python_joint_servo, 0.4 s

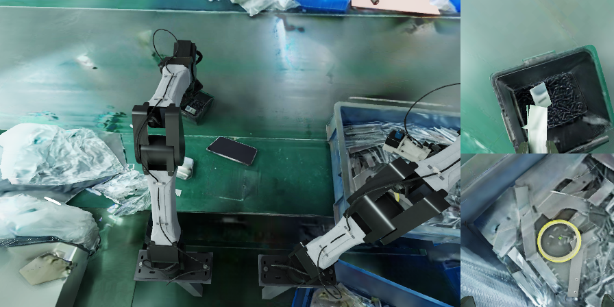R joints -58 102 103 -90 -13 -107, 204 -422 210, 20 13 -97, 75 -65 7, 92. L joints -1 126 112 -51 -10 -45, 530 191 123, 42 16 -89, 68 -71 19, 14. Camera -132 13 835, 52 2 -85, 4 -100 0
right.servo_j([-1.014, 1.788, 1.794, -1.578, -0.235, -1.873])
right.gripper.move(0.092)
left.servo_j([-0.018, 2.199, 1.949, -0.883, -0.170, -0.784])
left.gripper.move(0.014)

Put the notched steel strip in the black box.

left.servo_j([-0.049, 2.496, 2.367, -1.024, -0.132, -0.758])
left.gripper.move(0.000)
